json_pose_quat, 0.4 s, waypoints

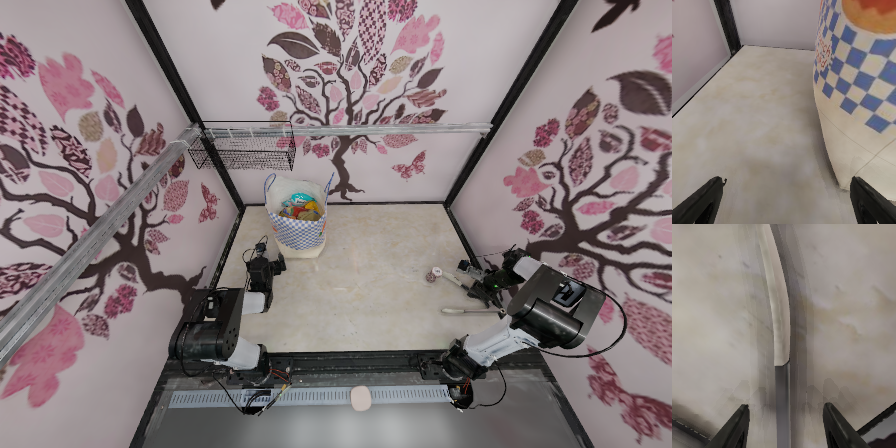R 237 -481 26, 13 11 -99, 68 -73 0, 52. L 379 339 69, 90 19 -39, 21 -98 -2, 94. Camera -55 63 798, 64 -1 -77, -2 -100 0
{"right": {"position": [0.237, -0.481, 0.026], "rotation": [0.030, -0.928, -0.364, -0.081], "gripper": 0.052}, "left": {"position": [0.379, 0.339, 0.069], "rotation": [0.064, -0.831, -0.082, -0.547], "gripper": 0.094}}

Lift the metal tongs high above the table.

{"right": {"position": [0.237, -0.476, 0.018], "rotation": [0.037, -0.929, -0.360, -0.077], "gripper": 0.051}}
